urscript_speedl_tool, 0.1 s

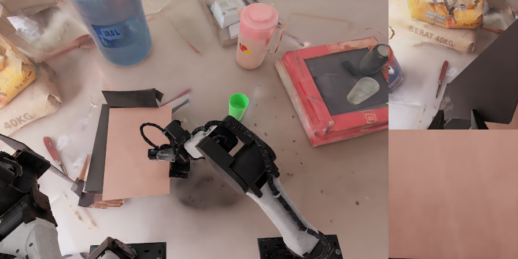R -117 851 240, -42 91 -3, -1 2 100, 94. L -444 521 165, -58 52 62, 66 -14 74, 28. Camera 911, -4 91 41, 100 5 0

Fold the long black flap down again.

speedl(in_tool([-0.012, -0.015, 0.007, 0.04, -0.04, 0.02]), a=5) # right
rq_move(0) # right
speedl(in_tool([0.016, 0.120, 0.104, -0.24, -0.19, 0.25]), a=5) # left
rq_move(179) # left
